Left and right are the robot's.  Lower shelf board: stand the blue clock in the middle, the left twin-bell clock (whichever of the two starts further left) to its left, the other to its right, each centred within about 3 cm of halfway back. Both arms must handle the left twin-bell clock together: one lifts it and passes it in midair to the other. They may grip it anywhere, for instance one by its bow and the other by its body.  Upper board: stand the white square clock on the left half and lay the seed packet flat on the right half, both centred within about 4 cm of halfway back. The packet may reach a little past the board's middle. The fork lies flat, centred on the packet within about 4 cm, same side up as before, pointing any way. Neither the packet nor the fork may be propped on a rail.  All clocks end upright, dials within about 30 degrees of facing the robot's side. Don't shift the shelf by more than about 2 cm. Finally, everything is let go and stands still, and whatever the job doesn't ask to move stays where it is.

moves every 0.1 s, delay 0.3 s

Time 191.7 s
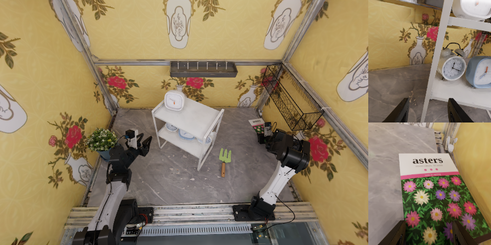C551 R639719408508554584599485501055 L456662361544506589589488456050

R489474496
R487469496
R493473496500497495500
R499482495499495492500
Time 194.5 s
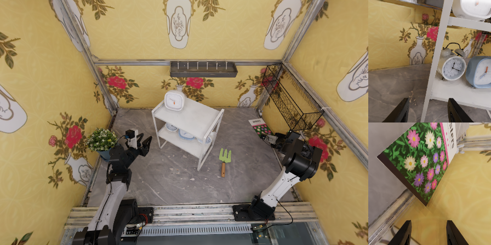C551 R654716394524559577521419555041 L456662361544506589589488456050

R497499498
R497500497
R498499497
R498499497
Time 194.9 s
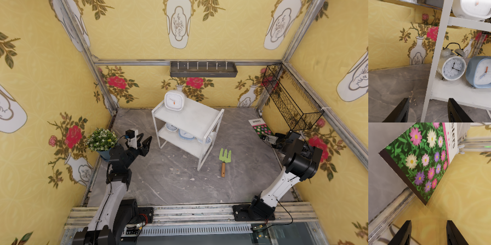C551 R654716394524559577518419556041 L456662361544506589589488456050

R497499497
R497500497
R498499497
R498499497
R497500497
R497499498
R497499497
R499507500499499500500
R500515503497499501500
R501519506496500501500
R502523508495500502500
R501524507495500502500
R500523508495500502500
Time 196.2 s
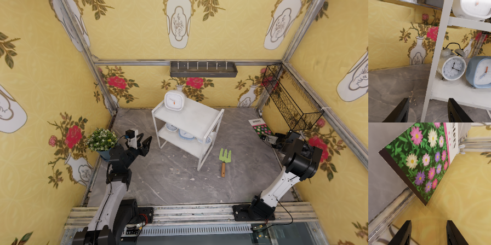C551 R655717394524559577518419556041 L456662361544506589589488456050

R499523507495500502500
R499524507495500502500
R498518509497500501500
R498513512500500501500
